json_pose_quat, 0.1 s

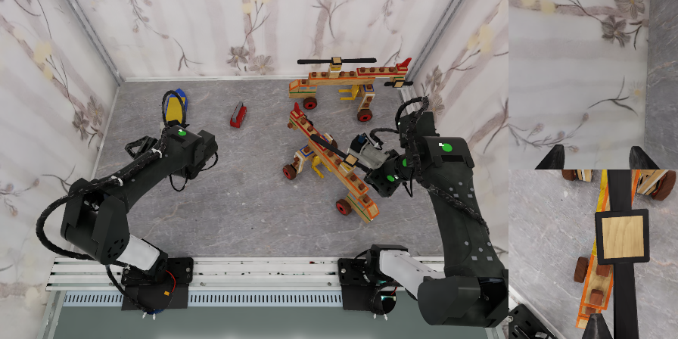R 202 -268 194, 23 25 -94, 74 -67 1, 0. L 268 340 227, 38 89 -26, 0 -28 -96, 49. Camera -127 9 879, 47 2 -88, 1 -100 -2
{"right": {"position": [0.202, -0.268, 0.194], "rotation": [0.067, -0.901, -0.399, -0.160], "gripper": 0.000}, "left": {"position": [0.268, 0.340, 0.227], "rotation": [0.590, -0.783, 0.119, -0.156], "gripper": 0.049}}

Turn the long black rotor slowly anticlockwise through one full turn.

{"right": {"position": [0.205, -0.272, 0.193]}, "left": {"position": [0.268, 0.340, 0.228]}}
